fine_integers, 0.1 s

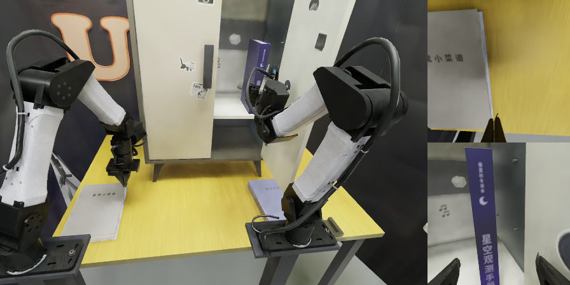R 395 -314 467, 93 -31 21, -30 -95 -6, 76. L 313 182 123, -2 7 -100, 0 -100 -7, 0. Camera -320 -17 683, 84 -15 -52, -14 -99 7
39469,-31416,46726,18240,-3491,22746,7617,31347,18240,12308,-30734,2,287,0

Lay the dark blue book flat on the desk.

40347,-29318,45306,19011,-1567,23116,7606,31344,18236,12307,-30736,-9,279,0
